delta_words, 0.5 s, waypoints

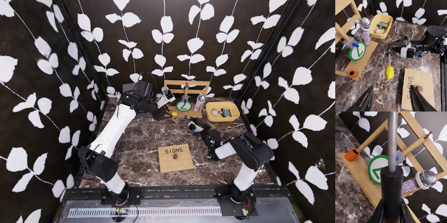R 193 718 531, -35 -1 94, 60 -77 22, 22. L 9 554 463, 73 63 26, 33 0 -94, 56. Camera 873, 1 77 64, 100 -1 0

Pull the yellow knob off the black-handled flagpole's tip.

R down 2 tipaway 0 close 13 L right 25 down 24 away 16 tipaway 1 ccw 1 tipright 1 open 1
